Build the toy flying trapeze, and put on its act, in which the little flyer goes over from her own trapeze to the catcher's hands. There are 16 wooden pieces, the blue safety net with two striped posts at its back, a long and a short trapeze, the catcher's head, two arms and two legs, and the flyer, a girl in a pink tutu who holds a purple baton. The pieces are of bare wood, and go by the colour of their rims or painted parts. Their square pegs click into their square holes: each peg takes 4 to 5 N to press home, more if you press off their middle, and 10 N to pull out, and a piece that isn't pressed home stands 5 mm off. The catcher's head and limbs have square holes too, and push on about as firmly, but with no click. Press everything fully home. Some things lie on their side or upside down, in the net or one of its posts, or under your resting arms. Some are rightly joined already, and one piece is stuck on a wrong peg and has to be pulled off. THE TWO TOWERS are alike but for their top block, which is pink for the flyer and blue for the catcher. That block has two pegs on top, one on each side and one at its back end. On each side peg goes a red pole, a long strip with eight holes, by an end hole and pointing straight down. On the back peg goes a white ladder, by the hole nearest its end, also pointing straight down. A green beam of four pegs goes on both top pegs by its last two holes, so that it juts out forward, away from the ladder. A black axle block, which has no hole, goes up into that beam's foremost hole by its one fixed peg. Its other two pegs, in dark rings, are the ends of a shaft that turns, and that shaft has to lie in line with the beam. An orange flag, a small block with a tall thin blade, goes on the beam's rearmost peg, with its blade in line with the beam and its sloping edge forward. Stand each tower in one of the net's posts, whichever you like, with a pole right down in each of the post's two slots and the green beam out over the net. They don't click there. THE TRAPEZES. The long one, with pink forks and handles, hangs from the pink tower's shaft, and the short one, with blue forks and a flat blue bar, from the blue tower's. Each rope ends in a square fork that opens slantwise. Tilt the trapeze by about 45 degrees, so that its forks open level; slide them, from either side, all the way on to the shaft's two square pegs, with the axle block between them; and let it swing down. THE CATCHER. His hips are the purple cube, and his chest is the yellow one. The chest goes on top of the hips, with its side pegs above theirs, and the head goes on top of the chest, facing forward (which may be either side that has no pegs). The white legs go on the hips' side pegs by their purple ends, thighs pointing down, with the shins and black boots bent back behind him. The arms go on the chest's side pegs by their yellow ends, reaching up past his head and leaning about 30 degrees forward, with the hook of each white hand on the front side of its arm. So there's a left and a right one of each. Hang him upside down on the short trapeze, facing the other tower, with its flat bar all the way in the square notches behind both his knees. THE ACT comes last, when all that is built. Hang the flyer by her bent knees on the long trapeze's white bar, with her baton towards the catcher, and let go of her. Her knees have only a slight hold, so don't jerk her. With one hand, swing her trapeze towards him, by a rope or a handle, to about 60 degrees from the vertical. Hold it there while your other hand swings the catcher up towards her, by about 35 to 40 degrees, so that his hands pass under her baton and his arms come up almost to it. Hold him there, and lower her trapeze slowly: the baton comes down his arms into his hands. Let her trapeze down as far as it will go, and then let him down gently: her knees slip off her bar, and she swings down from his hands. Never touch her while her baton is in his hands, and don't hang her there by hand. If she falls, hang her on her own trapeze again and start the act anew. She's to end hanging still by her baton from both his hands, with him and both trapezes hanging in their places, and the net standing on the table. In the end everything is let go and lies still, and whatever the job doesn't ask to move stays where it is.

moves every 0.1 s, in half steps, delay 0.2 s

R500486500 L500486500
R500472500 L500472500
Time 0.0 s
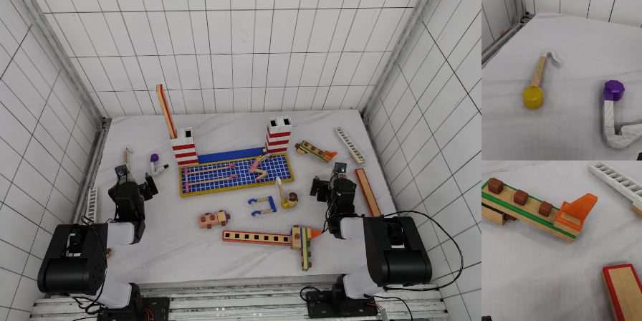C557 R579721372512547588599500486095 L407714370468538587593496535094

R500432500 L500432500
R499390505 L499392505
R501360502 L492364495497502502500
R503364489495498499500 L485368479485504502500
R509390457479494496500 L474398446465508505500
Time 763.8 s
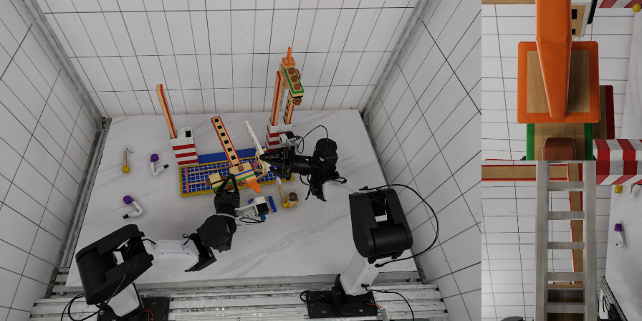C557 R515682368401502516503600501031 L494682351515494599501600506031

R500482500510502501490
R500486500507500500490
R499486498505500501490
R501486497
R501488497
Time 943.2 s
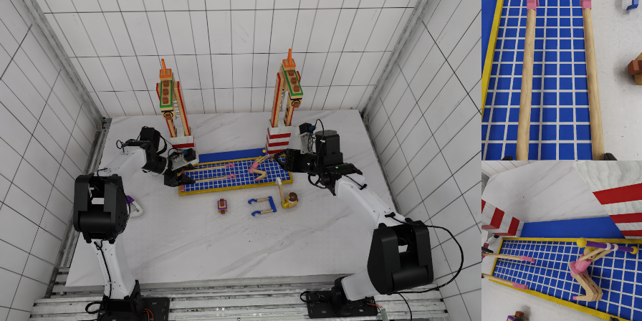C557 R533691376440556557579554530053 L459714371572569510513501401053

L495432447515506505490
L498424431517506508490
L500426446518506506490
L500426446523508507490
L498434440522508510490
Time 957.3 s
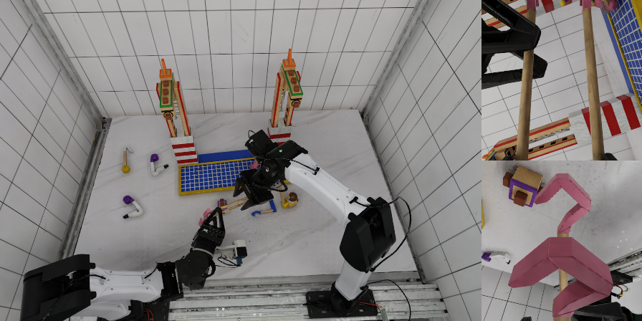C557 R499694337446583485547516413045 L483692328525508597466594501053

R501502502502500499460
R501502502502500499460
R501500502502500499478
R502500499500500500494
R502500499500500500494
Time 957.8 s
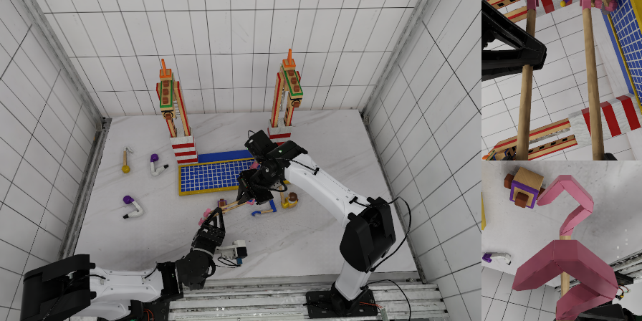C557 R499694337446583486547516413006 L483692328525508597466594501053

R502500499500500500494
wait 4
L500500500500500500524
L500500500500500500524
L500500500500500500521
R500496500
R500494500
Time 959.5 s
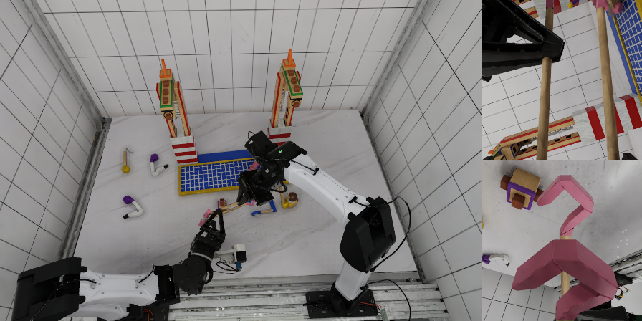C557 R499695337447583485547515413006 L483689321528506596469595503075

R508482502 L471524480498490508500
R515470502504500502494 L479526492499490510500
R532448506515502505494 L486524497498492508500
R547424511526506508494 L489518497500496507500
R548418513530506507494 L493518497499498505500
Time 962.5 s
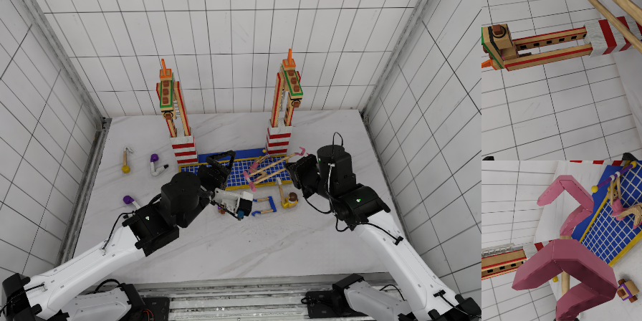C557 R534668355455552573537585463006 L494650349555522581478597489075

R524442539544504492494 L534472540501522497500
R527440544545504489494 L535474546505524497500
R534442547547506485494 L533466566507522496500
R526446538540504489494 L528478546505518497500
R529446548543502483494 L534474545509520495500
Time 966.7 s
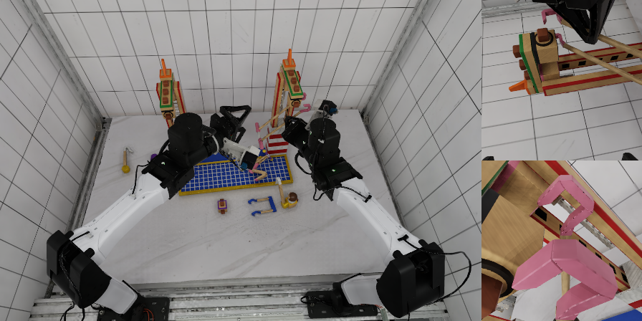C557 R534653386470521593571570507006 L504640371572511569484599501075

R499466505513500506494
R500474504509500504494
R499480503507500503494
R499486503507500503494
R501492502504500502494
R501496502503500501494
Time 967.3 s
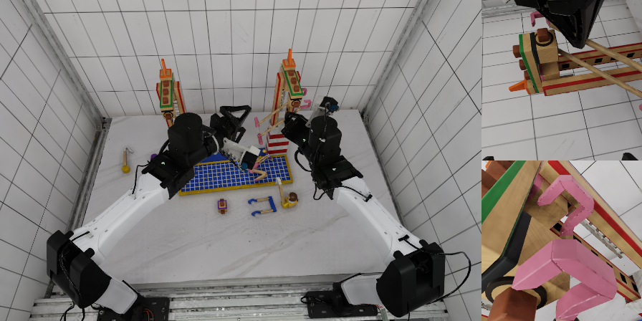C557 R534652386470520593571570508007 L504640371572511569484599501075

hold
R499494503
R499490503
R499488503507500503494
R500486504507500503494
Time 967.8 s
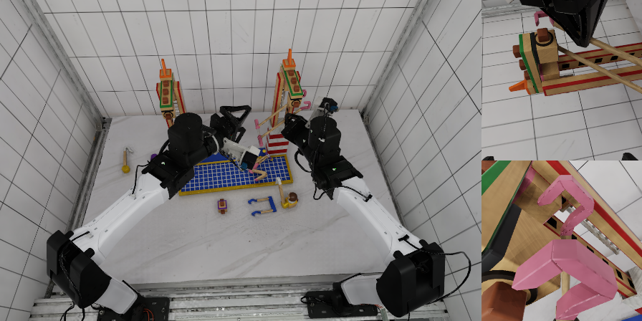C557 R534653386470521593571570507007 L504640371572511569484599501075

R499486503507500503494
R499484503507500503494
R500484504507500503494
R499484503507500503494
R500484504507500503494
R500482504507500503494
R500482504508500505494
R500482504509500504494
R500480504509500504494
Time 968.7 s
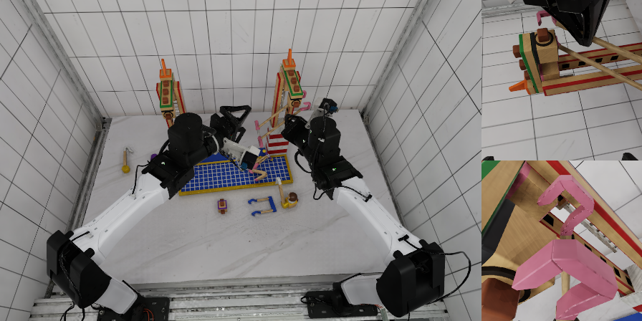C557 R534654386470522593571570506006 L504640371572511569484599501075

R500480504509500504494
R500478504509500504494
R500478504509500504494
R500462507516500507494
R498446508522500510494
R500446507522500510494
R500450507520500509494
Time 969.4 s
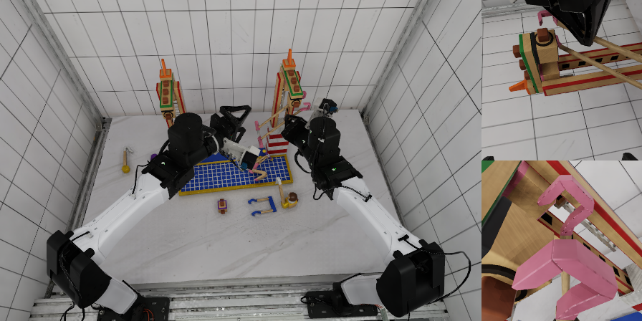C557 R534653386470521593571570507006 L504640371572511569484599501075

R500466504515500505494
R500476504510500505494
R499482503507500503494
R501488502
R501494502503500501494
R501494502
R501490502
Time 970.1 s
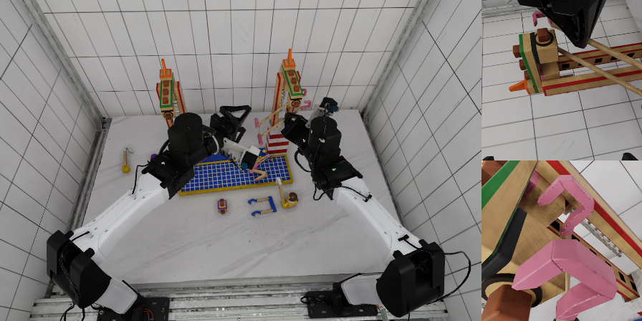C557 R534653386470521593571570507006 L504640371572511569484599501075

R499486503
R499484503507500503494
R499482503507500503494
R500482504507500503494
R500480504507500503494
R499480503507500503494
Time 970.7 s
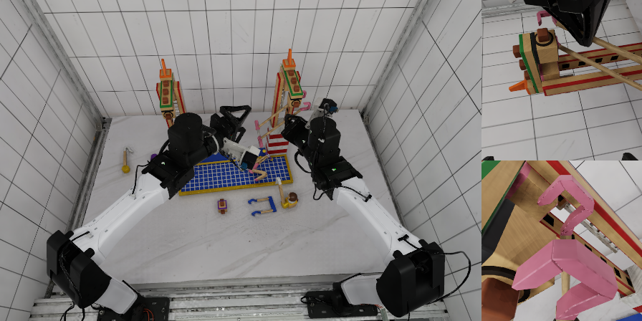C557 R534654386470522593571570506006 L504640371572511569484599501075

R500478504509500504494
R500476504509500504494
R500476504509500504494
R500476504509500504494
R500476504509500504494
R500476504509500504494
R493474504510500505494
R488474503512500504494
R486476504510500505494
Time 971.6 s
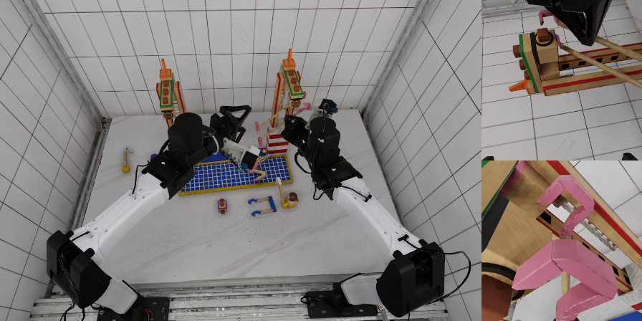C557 R534654386470522593571570506006 L504640371572511569484599501075

R487480501509500504494
R490482504508500505494
R491484505507502503494
R491486505507502503494
R491486505507502503494
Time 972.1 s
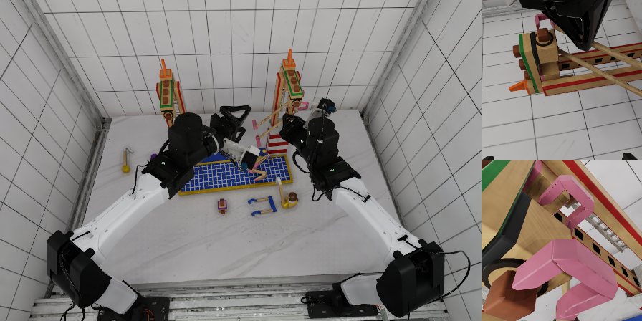C557 R532653386469520593571570508006 L504640371572511569484599501075

R495484503507502503494
R498482504508502505494
R498482504508502505494
R498482504508502505494
R498484504507502503494
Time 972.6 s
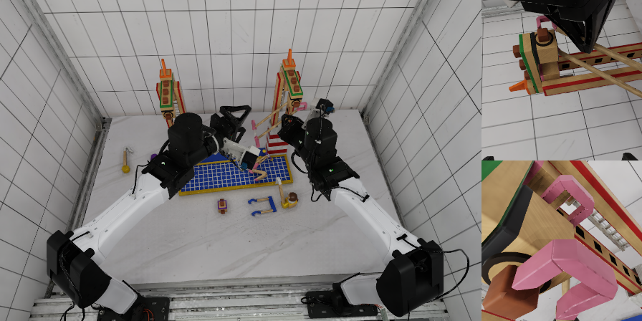C557 R532653386469520593571570508006 L504640371572511569484599501075

R498486504507502503494
R498486504507502503494
R498486504507500503494
R498486504505500504494
R498486504505500504494
R497486502505500504494
R497486502507500503494
R497488502
R498486504
R498488504
R497488502
R497488502
R497488502
R497490502
R497488502
R497490502
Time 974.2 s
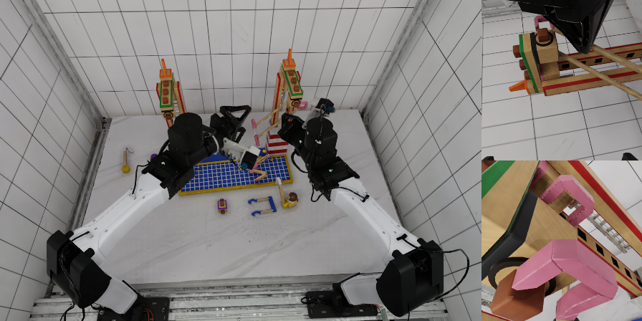C557 R532652386470519593571570509006 L504640371572511569484599501075

R497494502
R497494502
R497494502
R497496502
R498496501
R497496502
R497496502
R498496501
R497496502
R497496502
R497496502
R497492502
R495490503504502502494
R495490503
R497490502
R501492502
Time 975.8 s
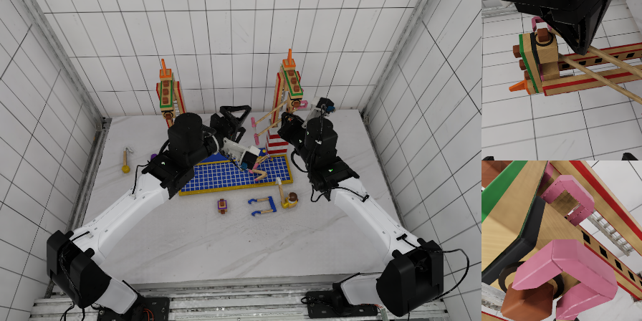C557 R531651386469518594570570510006 L504640371572511569484599501075

R504496502501500502494
R504496502
R503496501
R501496502
R501496502
R503496501
R503496501
R501496502
R501496502
R503496501
R504496502
R503496501
R501496502
R501496502
R504492502
R507490503
R505490501
R503490501
R501494502
R500496500
R500496500
R501496502
R503496501
R504496502
R503496501
R503496501
R501496502
R503496501
R503496501
R503496501
R503496501
R503496501
R501496502
R500496500
R498496501
R498496501
R498496501
R498496501
R498496501
R498496501
R499496503
R499496503
R498496501
R498496501
R498496501
R498496501
R498496501
R498496501
R498496501
R498496501
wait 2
R498494501
R498492501
R498490501
R497490499
R499494498
R499498498
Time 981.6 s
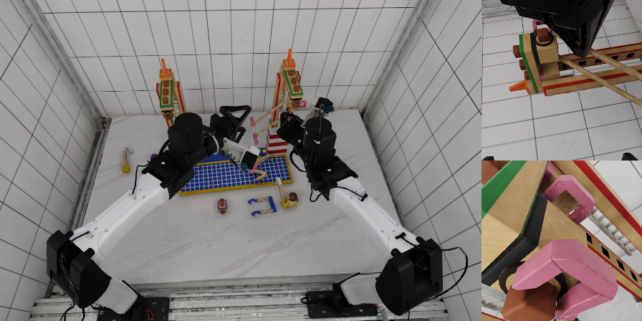C557 R531651387469517594570571510006 L504640371572511569484599501075

R500500500
hold
hold
hold
hold
R499500498
hold
hold
R498502497
R498502497
R498502497
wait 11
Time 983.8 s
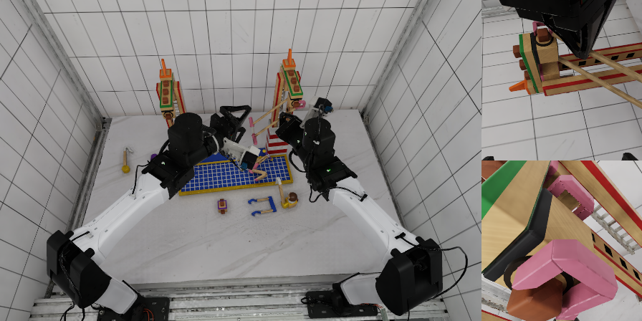C557 R530652386469517593570571510006 L504640371572511569484599501076

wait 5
R502496499499502498494
R502496499
R502496499
R501496497
R499496498
R499496498
R499494498
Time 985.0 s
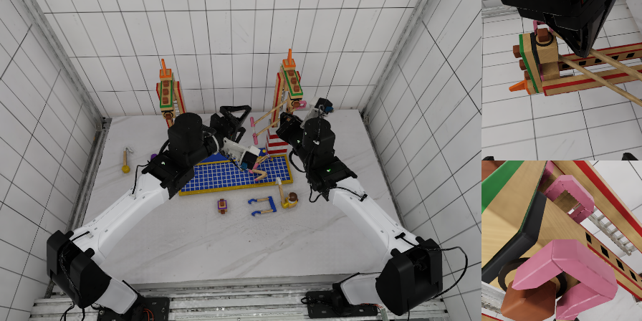C557 R531652386470518594570571509006 L504640371572511569484599501076

R499494498
R499494498
R499494498
R499494498
R499492498
R499492498
R497490499
R497490499
R497490499
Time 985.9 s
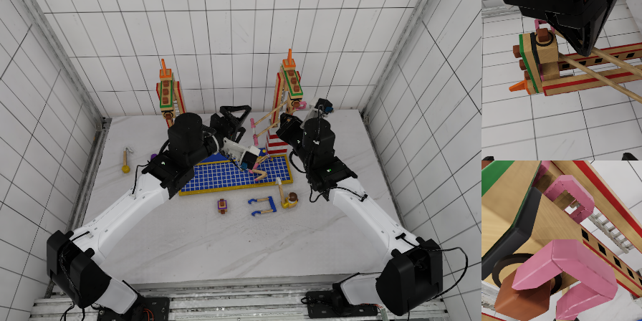C557 R531652386470519594570571508006 L504640371572511569484599501076

R498490501
R498490501
R498492501
R498496501
hold
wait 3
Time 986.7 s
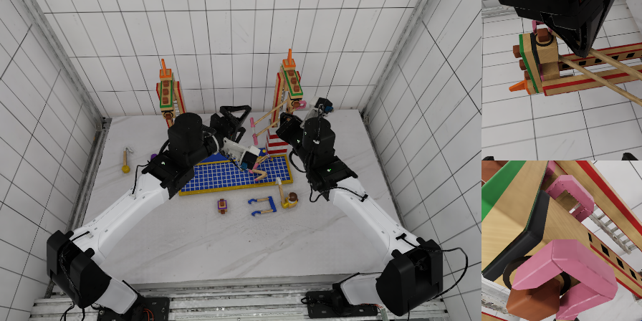C557 R531651386470518594570571509006 L504640371572511569484599501076

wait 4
R498500501
R496500500
R496502500
R494502501
R493500500
R491502501
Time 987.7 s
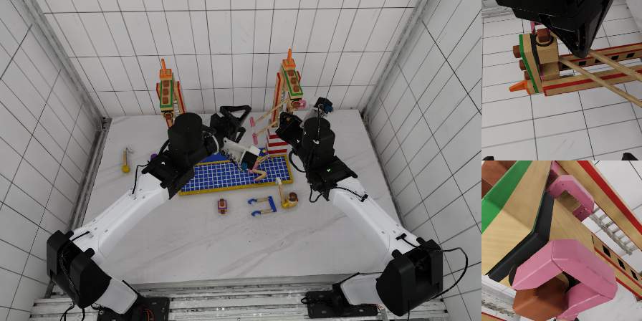C557 R530651386471518594571570509006 L504640371572511569484599501076

R491500501
R489500502
R489500502
R488500503
R488500503
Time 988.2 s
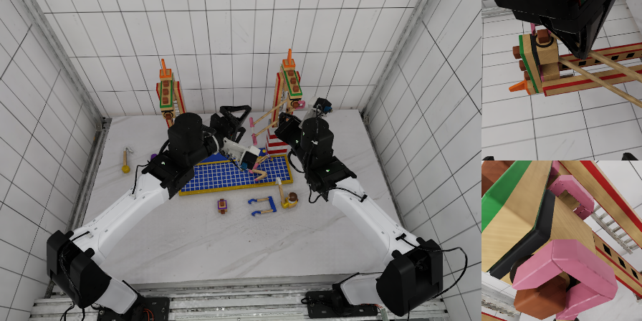C557 R530651385471519594571570508006 L504640371572511569484599501076

R488500503
R488500503
R486500504
R486500504
R486500504
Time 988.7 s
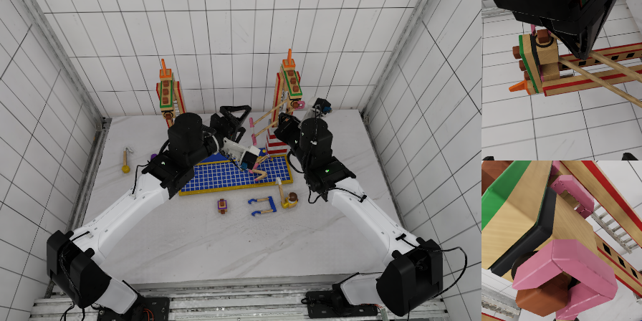C557 R530651385472519594571570507006 L504640371572511569484599501076

R486500504
R486500504
R490500504
R495498503
hold
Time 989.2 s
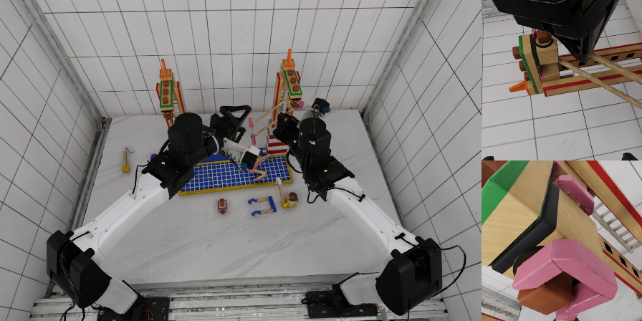C557 R528651386471519594571570508006 L504640371572511569484599501076

hold
hold
hold
hold
hold
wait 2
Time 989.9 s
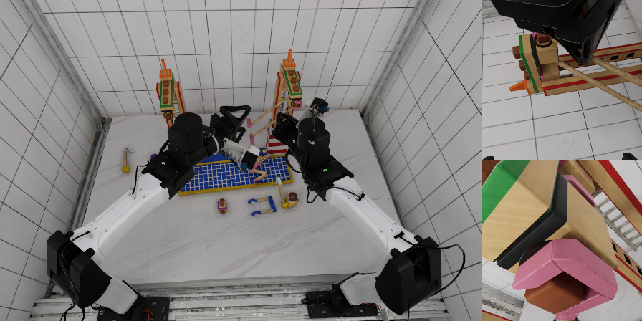C557 R528651386471519594571570508006 L504640371572511569484599501076

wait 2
R497500499500498500494
R491502496
R485502495499496498494
R484504496
R485504495
R485504495
R492502495
R499502498
R502502499499502498494
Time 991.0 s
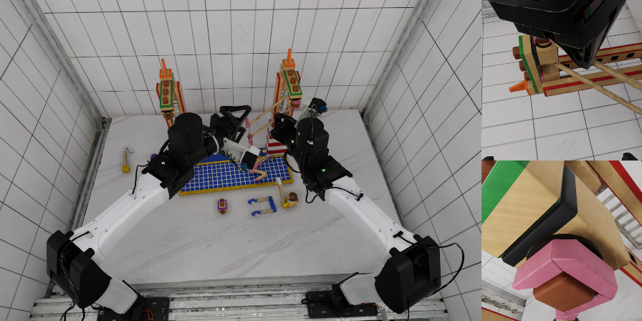C557 R527651386470518593570570509006 L504640371572511569484599501076

R504502500
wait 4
R502502499499502498524
R502502499499502498524
R502502499499502498518
R502506499
R502508499
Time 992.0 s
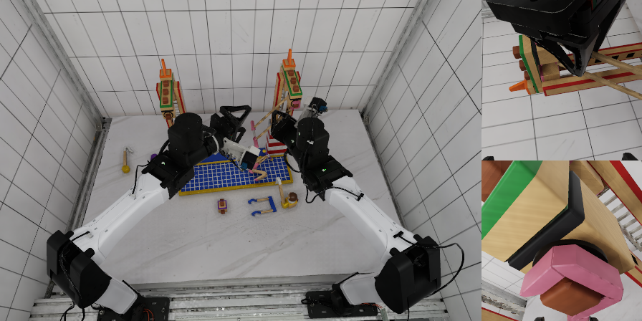C557 R527651386470518594570571509029 L504640371572511569484599501076

R502506499
R505506485
R510502470
R515500456
R517502447
R518512449493500497500
R513524457490500495500
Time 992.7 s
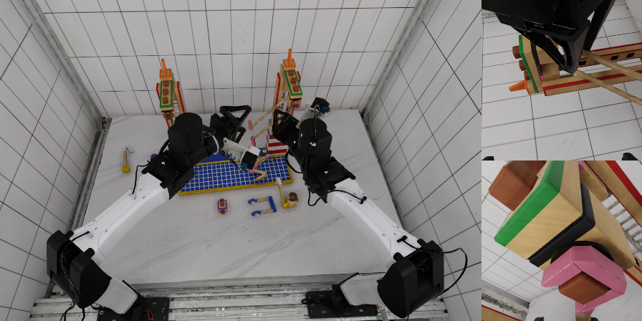C557 R528647382470514594569571511029 L504640371572511569484599501076

R510538466489500493500
R507546470486500492500
R507550473486502492500
R509544473486502492500
R510540470486502492500
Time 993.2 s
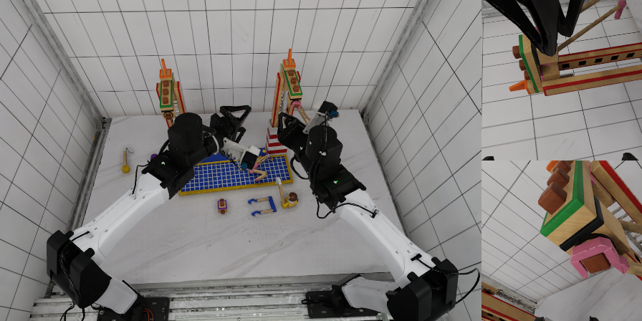C557 R530644376469512594569572513029 L504640371572511569484599501076

R510540475487502494500
R507542481487502494500
R506548487486502492500
R504548491486502492500
R504548491486502492500
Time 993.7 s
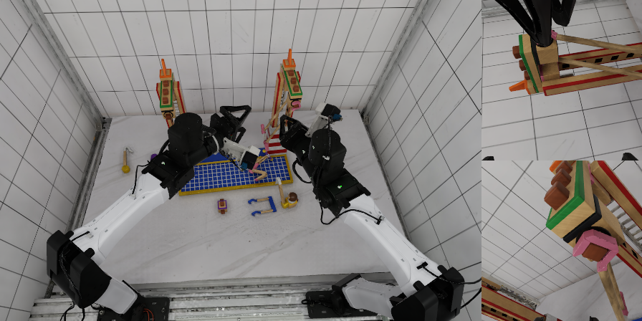C557 R530643374469512594569572513029 L504640371572511569484599501076

R504548491486502492500
R504548491486502492500
R504546491486502492500
R504546491487502494500
R504546491487502494500
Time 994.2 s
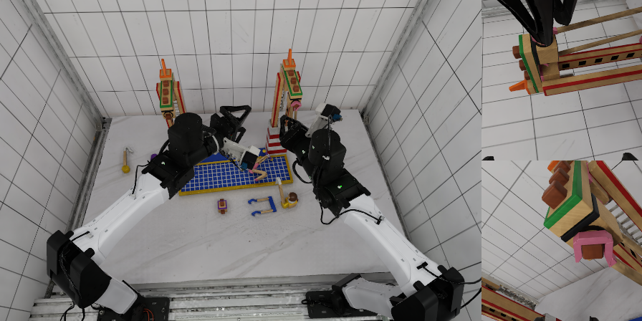C557 R531643374469513594569571513029 L504640371572511569484599501076

R503544489487502494500
R503544489487500494500
R504544491487500494500
R504544491487502494500
R504544491487502494500
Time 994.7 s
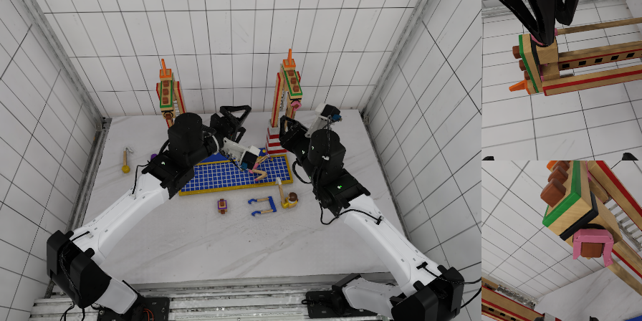C557 R530643374469513594569571513029 L504640371572511569484599501076

R504544491487502494500
R504544491487500494500
R504544491487500494500
R504538491490500495500
R502528492492500495500
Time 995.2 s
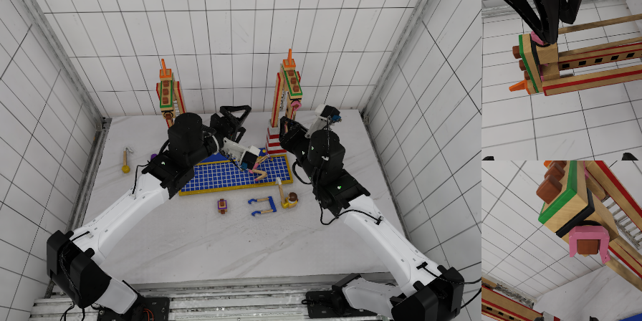C557 R531646374470515594570571511029 L504640371572511569484599501076

R502526492492500495500
R502522492493500497500
R502522492493500497500
R503522493493500497500
R503522493493500497500
R502522492493500497500
R502522492493500497500
R502522492493500497500
R503522493493500497500
R503522493493500497500
R501520495493500497500
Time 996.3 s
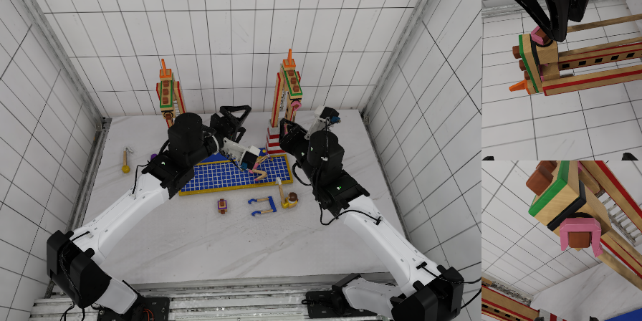C557 R531646373470516594570571511029 L504640371572511569484599501076

R501518495493500497500
R501518495493500497500
R501518495493500497500
R501514495
R501514495
